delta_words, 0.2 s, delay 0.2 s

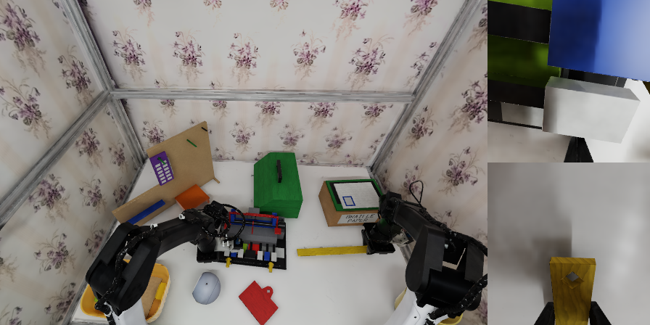R 440 818 363, -4 100 -1, 3 -1 -100, 26. L -121 838 348, 6 100 2, 7 2 -100, 0. Camera 851, 0 72 70, 100 1 0

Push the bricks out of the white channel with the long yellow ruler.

R right 0 close 26 L right 32 near 10 cw 1 tipright 6
